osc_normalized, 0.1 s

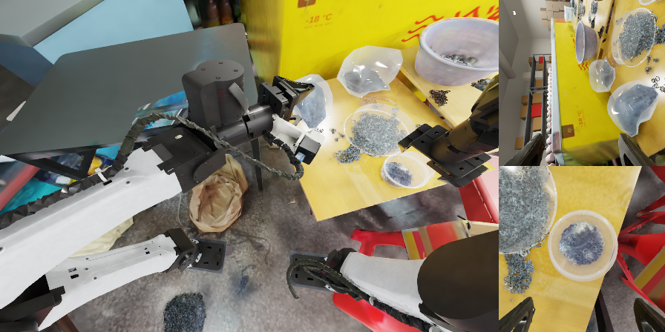R 277 -403 144, 19 -25 -95, -79 -61 1, 93. L 308 -83 301, 60 -77 -21, -14 16 -98, 69. Camera 44 -36 548, 43 15 -89, 12 -99 -11

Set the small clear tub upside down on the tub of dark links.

[0.000, -0.001, -0.002, 0.000, 0.000, 0.000, -1.00, 0.000, 0.000, 0.000, 0.000, 0.000, 0.000, -0.48]
